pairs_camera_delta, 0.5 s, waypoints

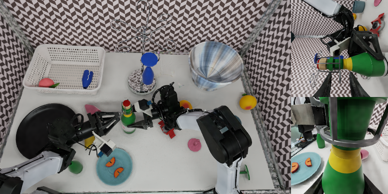R -66 87 807, -97 23 0, -21 -87 44, 61. L -107 74 720, 89 -37 26, -4 52 86, 34. Camera 851, 3 -49 -87

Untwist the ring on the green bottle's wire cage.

R: position x=+0 y=+0 z=+0 rotation rx=-0.1 ry=+0.0 rz=+0.0 grip=-40 | L: position x=+6 y=-10 z=+3 rotation rx=+1.6 ry=-0.5 rz=-0.5 grip=+1
